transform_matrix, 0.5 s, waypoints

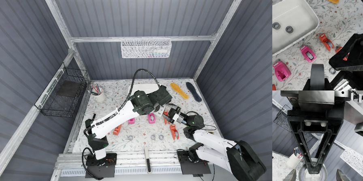R 207 -85 318, 32 88 36, 63 -48 61, 56. L 212 -57 328, 47 -36 -80, -58 -81 3, 19. Camera -121 66 886, 63 0 -77, -2 -100 -1
right matrix: -0.705 0.630 0.325 0.207 -0.027 -0.481 0.876 -0.085 0.708 0.609 0.356 0.318; gripper: 0.056
left matrix: 0.663 -0.580 0.472 0.212 -0.453 -0.814 -0.364 -0.057 0.595 0.027 -0.803 0.328; gripper: 0.019

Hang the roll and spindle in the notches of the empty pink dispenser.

right matrix: -0.549 0.741 0.386 0.192 0.003 -0.460 0.888 -0.109 0.836 0.489 0.250 0.304
left matrix: 0.762 -0.507 0.402 0.222 -0.391 -0.856 -0.338 -0.028 0.516 0.100 -0.851 0.299; gripper: 0.000
